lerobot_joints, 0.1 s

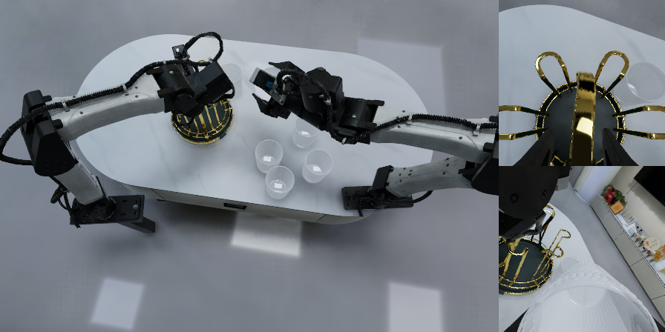R joints 63 69 50 2 21 -28, 233 -74 272, 72 63 -28, 66 -52 54, 76. L joints -62 102 87 -59 -44 -68, 284 121 184, 71 15 -69, 22 -98 1, 44. Camera -196 -29 854, 35 0 -94, -4 -100 -2
{"right_j1.pos": 63.2, "right_j2.pos": 69.0, "right_j3.pos": 50.0, "right_j4.pos": 1.5, "right_j5.pos": 21.3, "right_j6.pos": -28.0, "right_grip.pos": 81, "left_j1.pos": -61.6, "left_j2.pos": 102.1, "left_j3.pos": 87.2, "left_j4.pos": -59.1, "left_j5.pos": -43.9, "left_j6.pos": -67.8, "left_grip.pos": 46}

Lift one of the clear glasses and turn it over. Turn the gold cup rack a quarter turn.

{"right_j1.pos": 64.7, "right_j2.pos": 66.8, "right_j3.pos": 50.9, "right_j4.pos": 9.1, "right_j5.pos": 22.4, "right_j6.pos": -32.8, "right_grip.pos": 38, "left_j1.pos": -61.5, "left_j2.pos": 102.2, "left_j3.pos": 88.4, "left_j4.pos": -62.3, "left_j5.pos": -42.5, "left_j6.pos": -68.8, "left_grip.pos": 49}
